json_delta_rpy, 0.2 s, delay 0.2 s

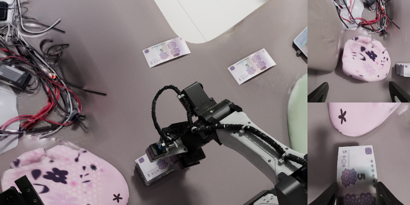R 241 -80 71, 5 63 -78, 100 -9 -1, 63. L 283 245 305, 48 -2 -88, 1 -100 2, 94. Camera 113 32 950, 29 -17 -94, -50 -87 0

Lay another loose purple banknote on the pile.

{"right": {"grip": 0.62}}
